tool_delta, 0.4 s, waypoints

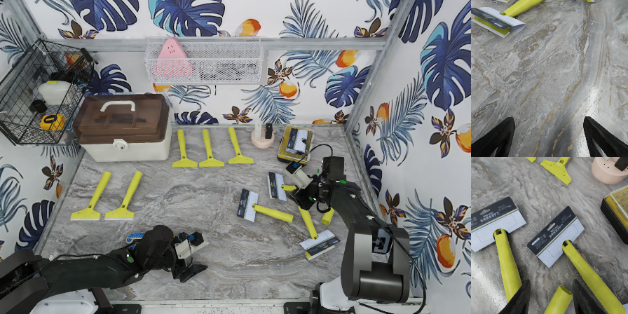R 199 789 483, -43 76 49, 70 -6 71, 46. L -108 846 288, 73 63 27, 38 -4 -93, 77. Camera 883, 0 78 63, 100 0 0

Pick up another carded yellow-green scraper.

R478458480521500484501 L515495498503506502501
